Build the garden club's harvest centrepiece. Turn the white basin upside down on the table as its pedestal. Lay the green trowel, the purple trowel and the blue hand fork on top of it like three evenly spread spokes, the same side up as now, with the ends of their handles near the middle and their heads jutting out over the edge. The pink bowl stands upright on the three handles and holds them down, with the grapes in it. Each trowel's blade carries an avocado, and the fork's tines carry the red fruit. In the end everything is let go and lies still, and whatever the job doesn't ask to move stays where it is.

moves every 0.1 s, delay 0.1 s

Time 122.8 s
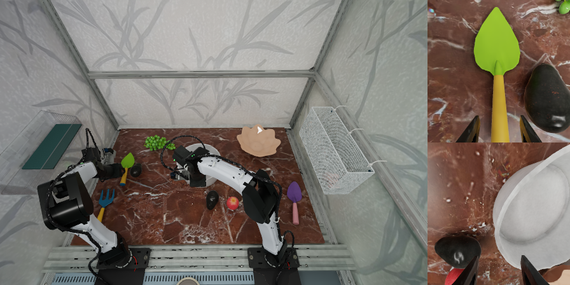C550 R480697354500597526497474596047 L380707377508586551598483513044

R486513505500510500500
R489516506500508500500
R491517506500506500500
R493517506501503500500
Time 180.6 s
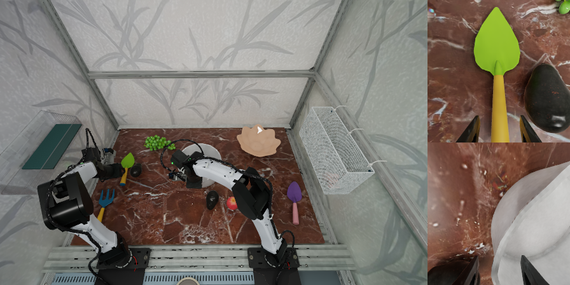C550 R475707358499596526504474596047 L380707377508586551598483513044

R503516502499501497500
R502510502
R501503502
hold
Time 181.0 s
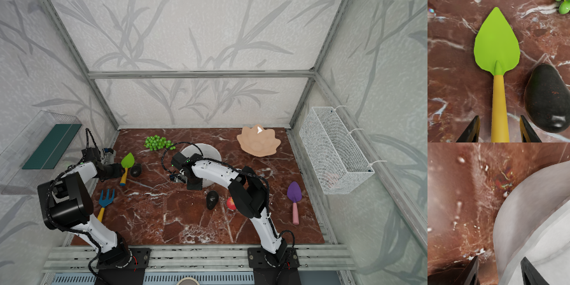C550 R476712358502597525504475597047 L380707377508586551598483513044

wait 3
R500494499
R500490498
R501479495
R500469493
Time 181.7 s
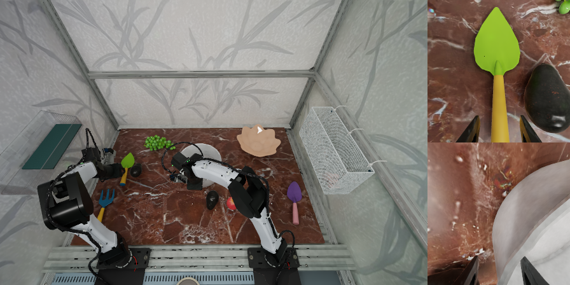C550 R476712358503597525504475597047 L380707377508586551598483513044

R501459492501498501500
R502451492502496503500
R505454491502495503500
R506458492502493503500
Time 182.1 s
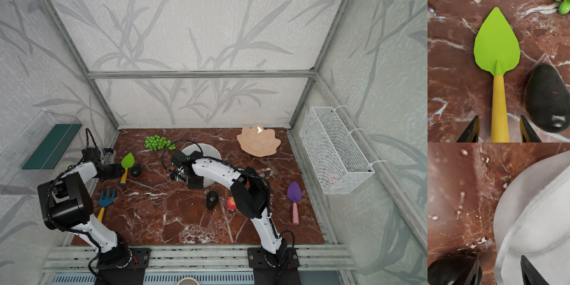C550 R478707357505597524504476597047 L380707377508586551598483513044

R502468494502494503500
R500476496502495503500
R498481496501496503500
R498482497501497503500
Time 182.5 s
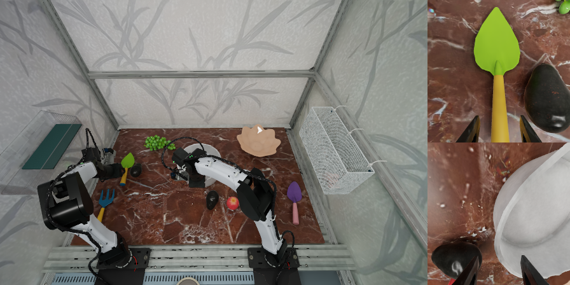C550 R480702356503597525501475597047 L380707377508586551598483513044

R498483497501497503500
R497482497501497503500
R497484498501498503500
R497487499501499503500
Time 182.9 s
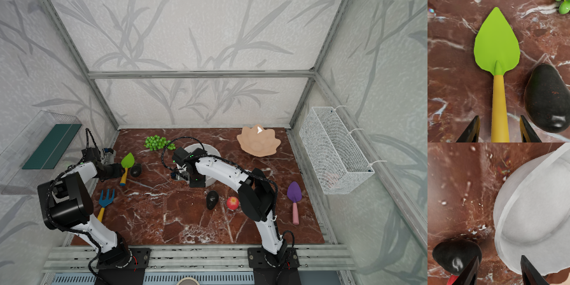C550 R480700355503597525500475597047 L380707377508586551598483513044

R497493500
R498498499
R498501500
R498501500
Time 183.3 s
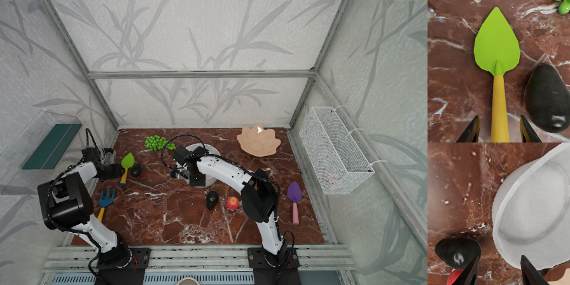C550 R480697355501597526500474597047 L380707377508586551598483513044

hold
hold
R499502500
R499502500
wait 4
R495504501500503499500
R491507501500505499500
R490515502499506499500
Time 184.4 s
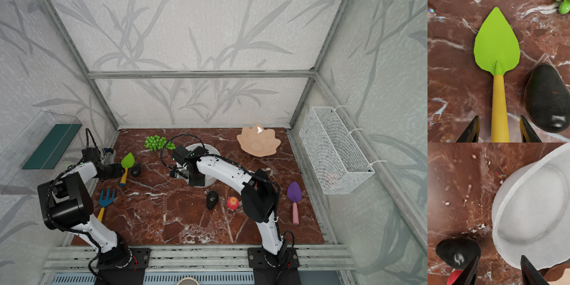C550 R478696355499596527500473596047 L380707377508586551598483513044

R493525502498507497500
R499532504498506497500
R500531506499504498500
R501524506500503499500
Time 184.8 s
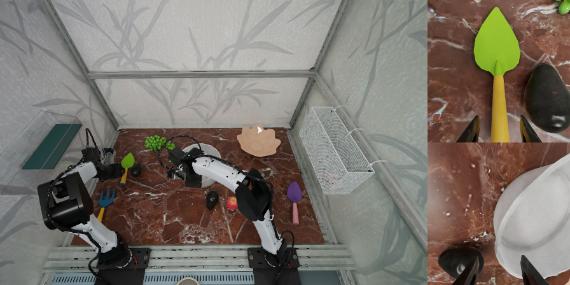C550 R475700356500597525504475597047 L380707377508586551598483513044

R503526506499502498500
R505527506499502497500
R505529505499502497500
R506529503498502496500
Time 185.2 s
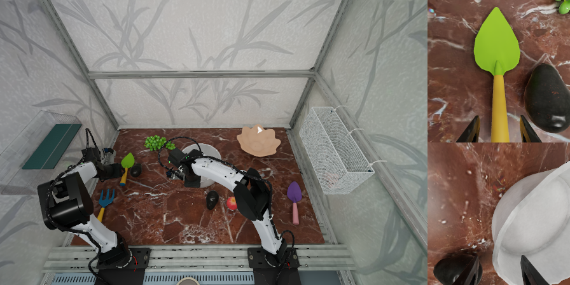C550 R474703357499596527505473596047 L380707377508586551598483513044

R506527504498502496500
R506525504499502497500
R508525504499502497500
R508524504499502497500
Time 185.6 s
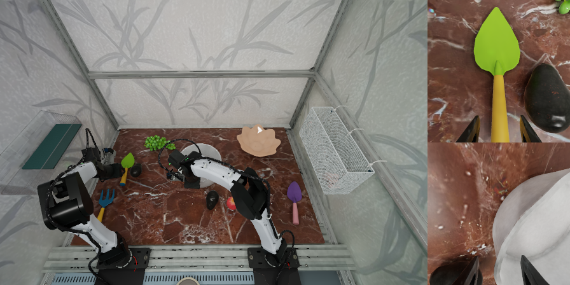C550 R473706357499596526505474596047 L380707377508586551598483513044

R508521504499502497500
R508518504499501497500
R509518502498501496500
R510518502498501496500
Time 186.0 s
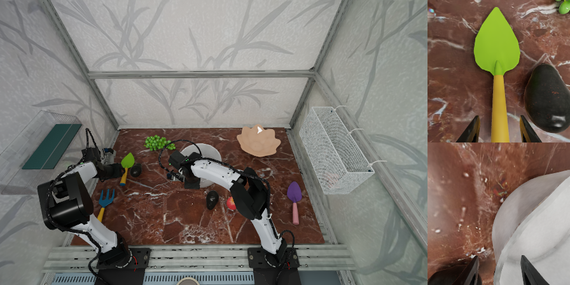C550 R473707358498596527505473596047 L380707377508586551598483513044

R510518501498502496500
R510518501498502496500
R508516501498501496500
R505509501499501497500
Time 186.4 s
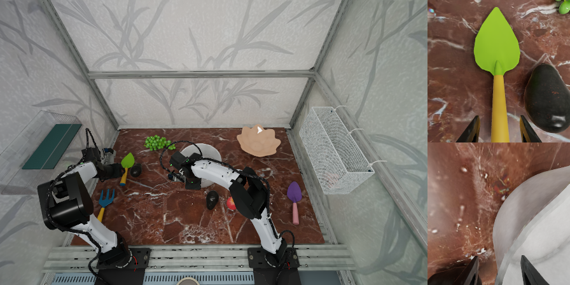C550 R474710358501597526506474597047 L380707377508586551598483513044

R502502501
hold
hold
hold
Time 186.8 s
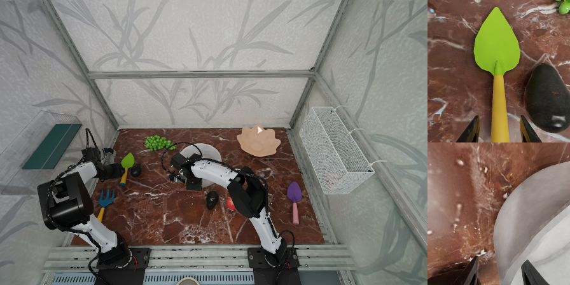C550 R475712358503597525506475597047 L380707377508586551598483513044

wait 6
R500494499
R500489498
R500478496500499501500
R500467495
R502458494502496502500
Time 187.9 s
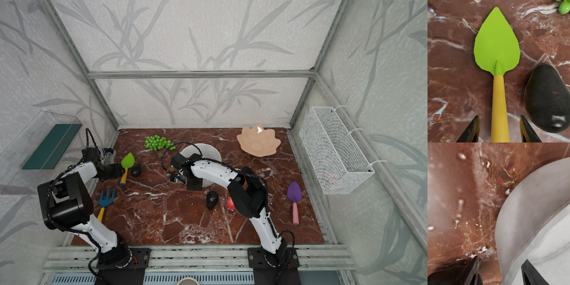C550 R477712357505597524505476597047 L380707377508586551598483513044

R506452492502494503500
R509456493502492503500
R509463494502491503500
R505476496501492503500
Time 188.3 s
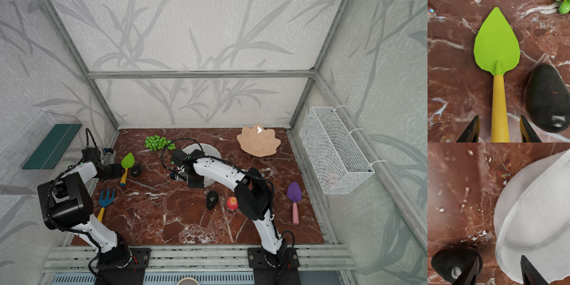C550 R479702356503597525501475597047 L380707377508586551598483513044

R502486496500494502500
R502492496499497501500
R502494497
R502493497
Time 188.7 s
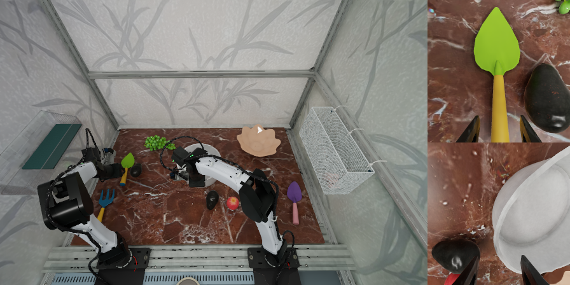C550 R479699355502597526497474596047 L380707377508586551598483513044

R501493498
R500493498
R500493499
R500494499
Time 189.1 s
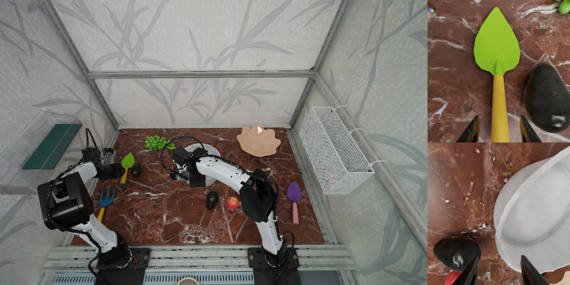C550 R480699355502597525496475597047 L380707377508586551598483513044

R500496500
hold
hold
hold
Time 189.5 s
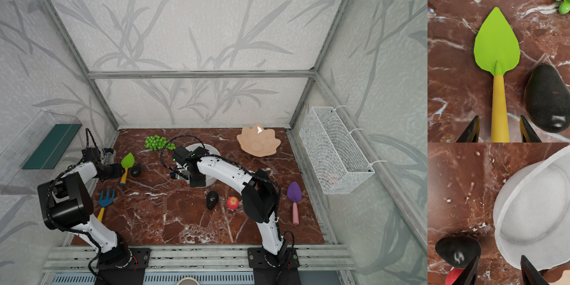C550 R480697354500597526496475597047 L380707377508586551598483513044

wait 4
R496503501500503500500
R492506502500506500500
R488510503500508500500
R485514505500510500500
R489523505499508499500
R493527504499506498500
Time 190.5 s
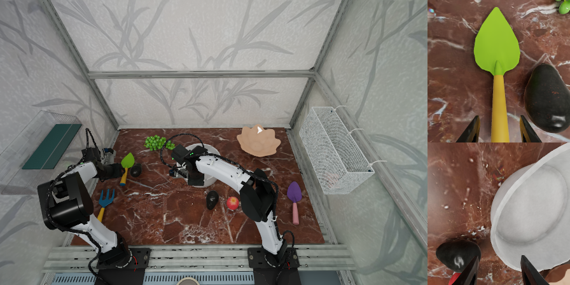C550 R478697356500597526503474597047 L380707377508586551598483513044

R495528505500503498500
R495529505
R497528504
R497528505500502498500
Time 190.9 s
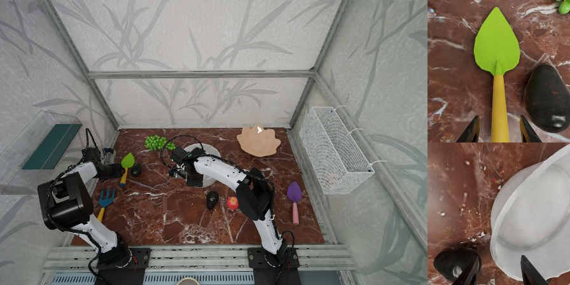C550 R477701357501597525506475597047 L380707377508586551598483513044

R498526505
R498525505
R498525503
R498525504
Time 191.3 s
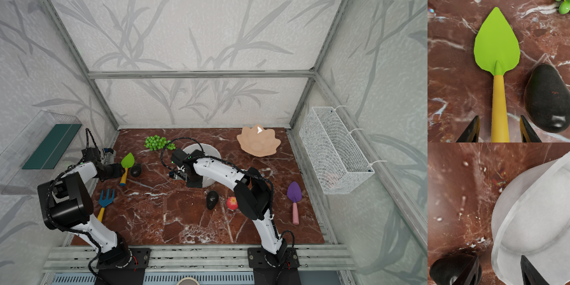C550 R476705357500597526506474596047 L380707377508586551598483513044

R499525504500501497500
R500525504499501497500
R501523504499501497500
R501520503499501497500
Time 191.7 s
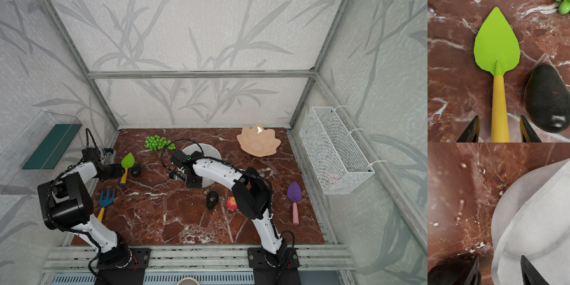C550 R475707358500597526506474596047 L380707377508586551598483513044

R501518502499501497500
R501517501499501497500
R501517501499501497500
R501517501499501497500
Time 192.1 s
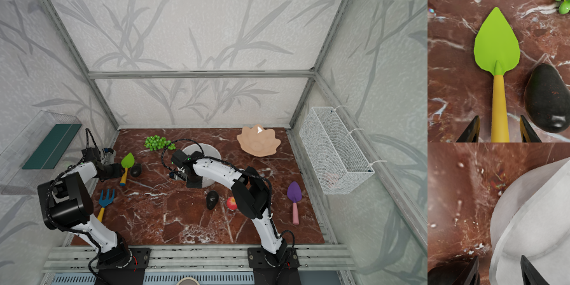C550 R476708358500597526506474596047 L380707377508586551598483513044

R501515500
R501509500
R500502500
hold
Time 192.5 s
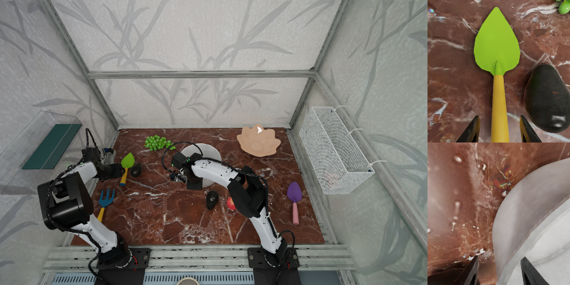C550 R476712358503597524506475597047 L380707377508586551598483513044

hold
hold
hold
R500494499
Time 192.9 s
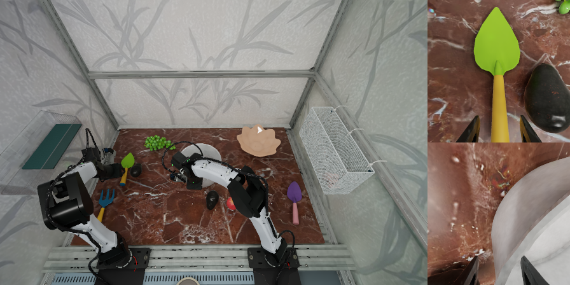C550 R476712359503597525507475597047 L380707377508586551598483513044

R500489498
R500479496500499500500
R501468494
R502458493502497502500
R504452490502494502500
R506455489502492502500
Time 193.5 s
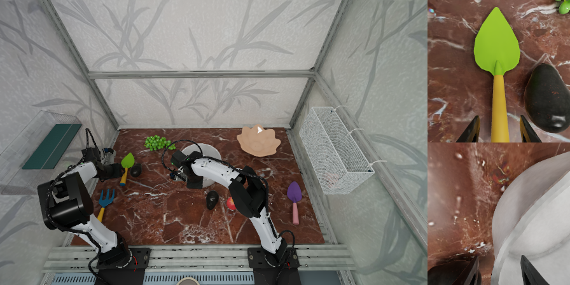C550 R477709358505597524506476597047 L380707377508586551598483513044

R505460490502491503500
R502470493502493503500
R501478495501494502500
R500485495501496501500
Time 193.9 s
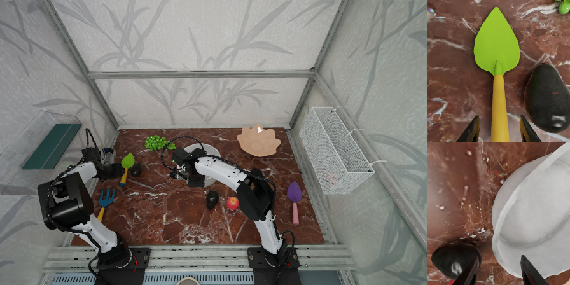C550 R479701356503597525502475597047 L380707377508586551598483513044

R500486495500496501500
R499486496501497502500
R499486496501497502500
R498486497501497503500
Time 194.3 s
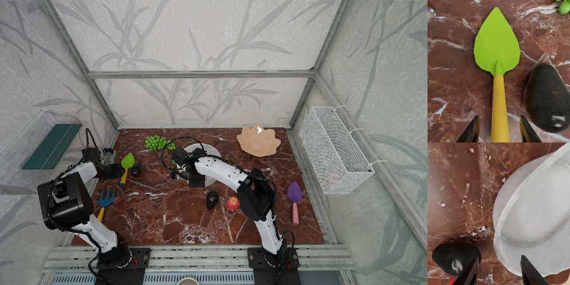C550 R480701356503597525501475597047 L380707377508586551598483513044

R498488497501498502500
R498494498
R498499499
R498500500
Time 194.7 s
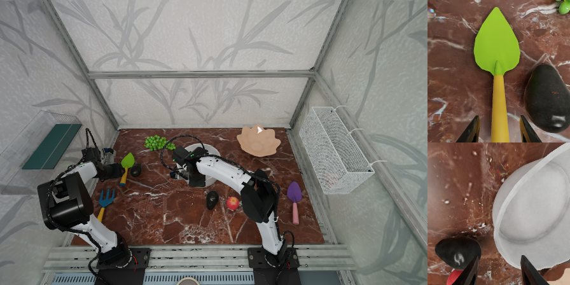C550 R480697355501596526499474596047 L380707377508586551598483513044

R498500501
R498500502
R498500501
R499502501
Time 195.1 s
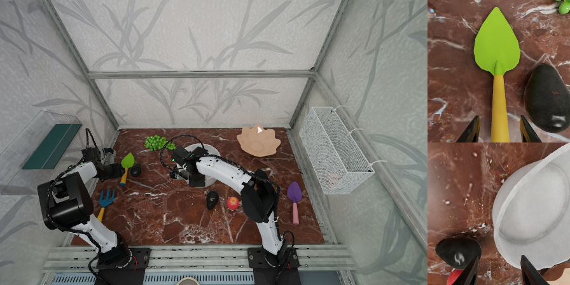C550 R479697355501596527499473596047 L380707377508586551598483513044

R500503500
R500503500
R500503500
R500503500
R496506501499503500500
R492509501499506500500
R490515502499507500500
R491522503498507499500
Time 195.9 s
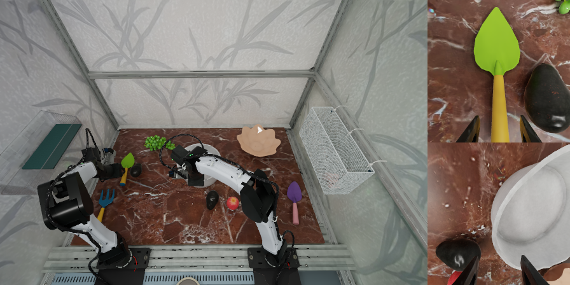C550 R478697355500596527501473596047 L380707377508586551598483513044

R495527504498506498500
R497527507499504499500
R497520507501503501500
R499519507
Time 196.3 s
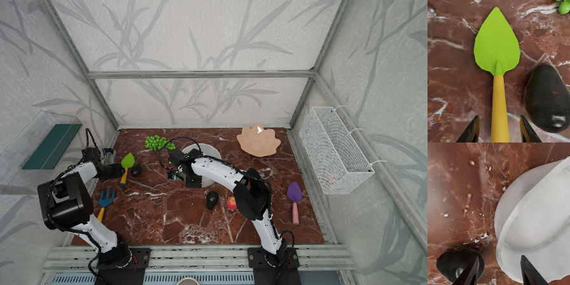C550 R475702356502597525504475597047 L380707377508586551598483513044

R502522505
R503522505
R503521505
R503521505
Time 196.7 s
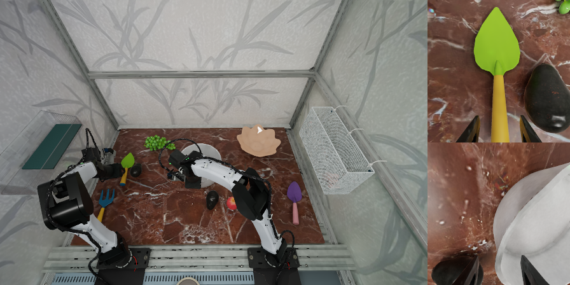C550 R474705357500596526505474596047 L380707377508586551598483513044

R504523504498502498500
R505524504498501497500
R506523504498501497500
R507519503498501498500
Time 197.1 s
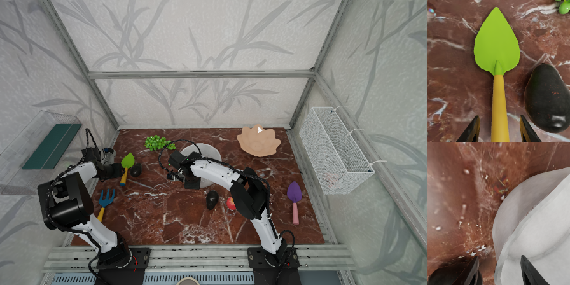C550 R474708357500596527505474596047 L380707377508586551598483513044

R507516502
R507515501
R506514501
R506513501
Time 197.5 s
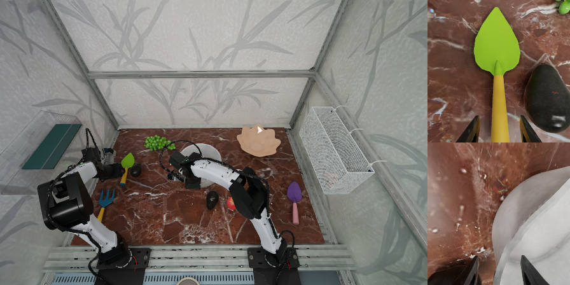C550 R474709358500596526506474596047 L380707377508586551598483513044

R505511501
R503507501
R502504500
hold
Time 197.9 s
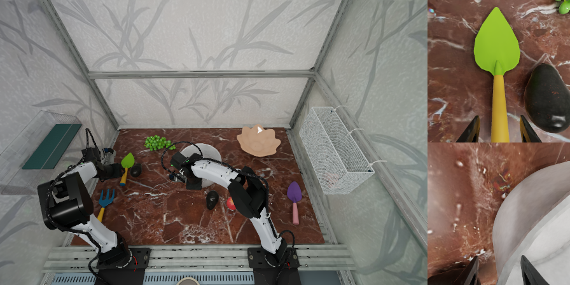C550 R475712358502597525506475597047 L380707377508586551598483513044

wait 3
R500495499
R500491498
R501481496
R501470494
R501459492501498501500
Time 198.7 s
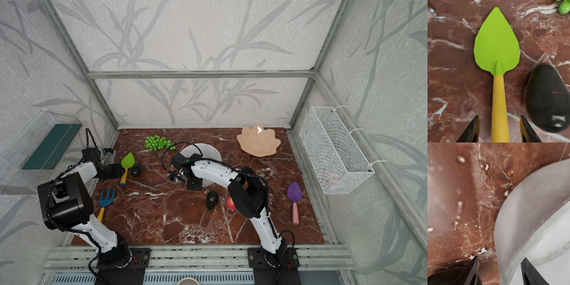C550 R476712357504597524505476597047 L380707377508586551598483513044

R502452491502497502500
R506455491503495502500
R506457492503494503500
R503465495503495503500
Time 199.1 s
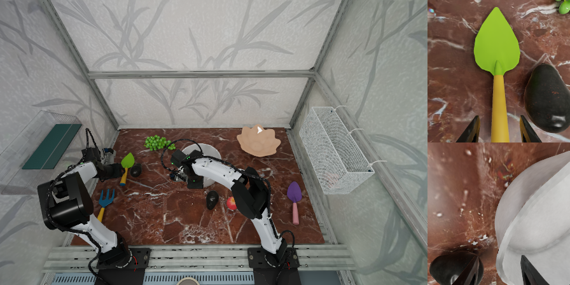C550 R478705356505597523503477597047 L380707377508586551598483513044

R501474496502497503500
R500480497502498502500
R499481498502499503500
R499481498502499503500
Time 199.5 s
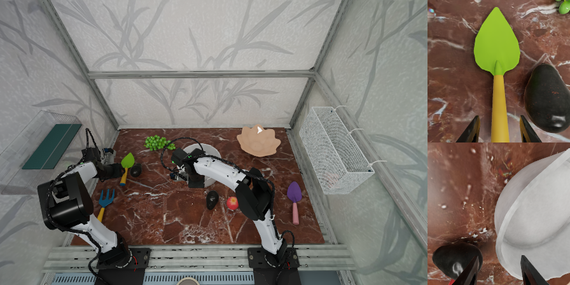C550 R479702355504597524500476597047 L380707377508586551598483513044

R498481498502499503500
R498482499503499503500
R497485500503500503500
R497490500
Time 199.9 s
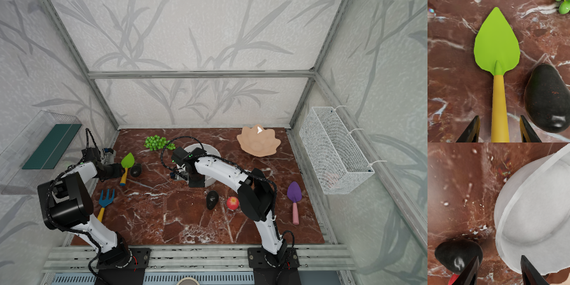C550 R479699355502597525500475597047 L380707377508586551598483513044

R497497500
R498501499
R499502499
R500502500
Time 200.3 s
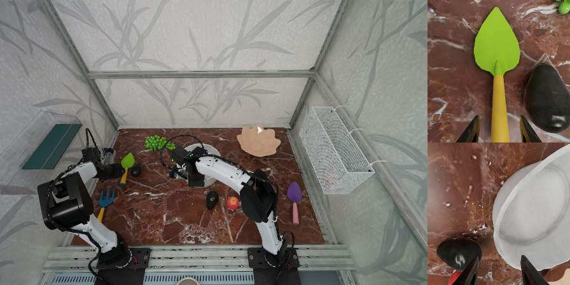C550 R479697355501597526500474597047 L380707377508586551598483513044

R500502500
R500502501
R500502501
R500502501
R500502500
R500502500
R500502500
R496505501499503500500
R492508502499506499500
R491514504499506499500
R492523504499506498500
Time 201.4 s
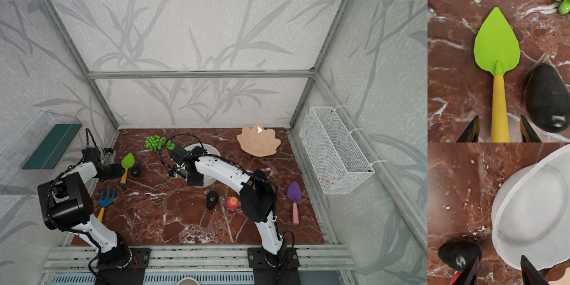C550 R477696355500596527504473596047 L380707377508586551598483513044

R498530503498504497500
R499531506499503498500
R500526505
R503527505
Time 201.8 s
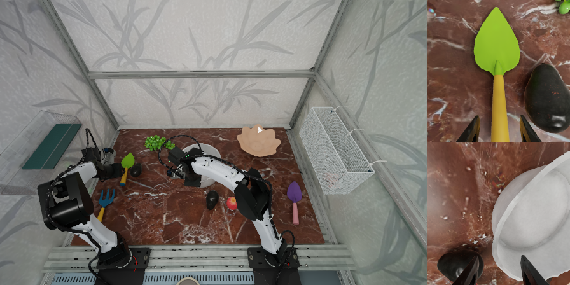C550 R475701356501597526507474596047 L380707377508586551598483513044

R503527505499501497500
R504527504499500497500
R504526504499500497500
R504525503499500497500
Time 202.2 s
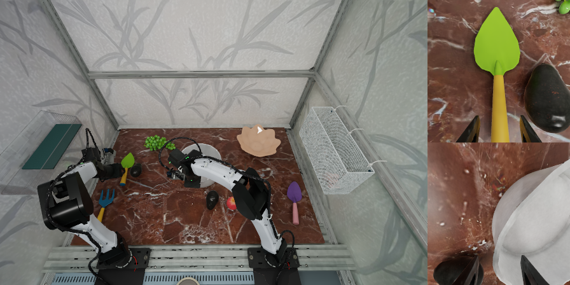C550 R474704357500597526507474596047 L380707377508586551598483513044

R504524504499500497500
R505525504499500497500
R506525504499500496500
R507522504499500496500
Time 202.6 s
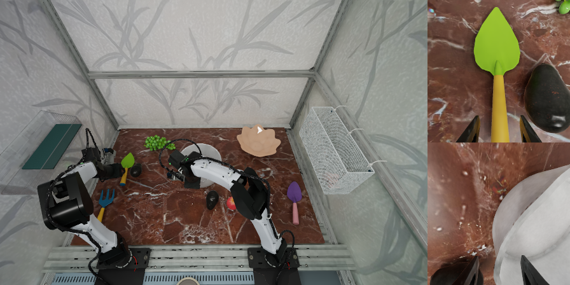C550 R473707357500596527508473596047 L380707377508586551598483513044

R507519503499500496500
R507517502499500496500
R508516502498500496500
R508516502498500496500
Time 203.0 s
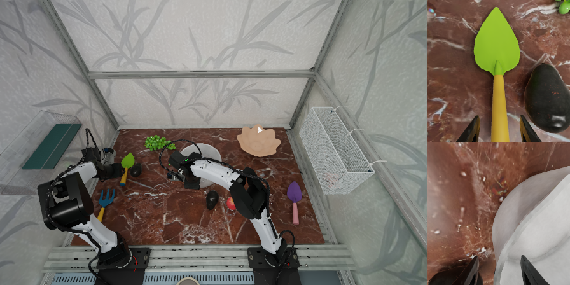C550 R473708358500596527508473596047 L380707377508586551598483513044

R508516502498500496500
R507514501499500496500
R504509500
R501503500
